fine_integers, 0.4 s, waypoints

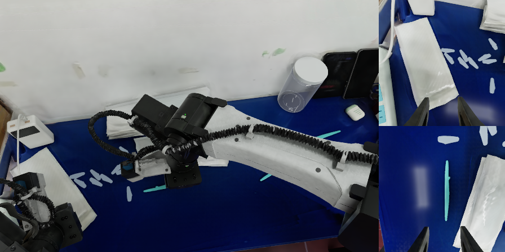R 290 115 102, 0 17 -99, 100 0 0, 39. L 258 362 116, 62 11 -78, 17 -99 0, 36. Camera 109 122 670, 46 -10 -88, -21 -98 0
29017,11465,10200,-21320,-21333,-1744,3921,25789,36156,11597,-28991,-2487,-10302,3603

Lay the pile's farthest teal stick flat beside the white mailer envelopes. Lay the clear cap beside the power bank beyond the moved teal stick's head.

29070,11629,9989,-21308,-21313,-1681,3960,25787,36155,11596,-29000,-2493,-10294,3592
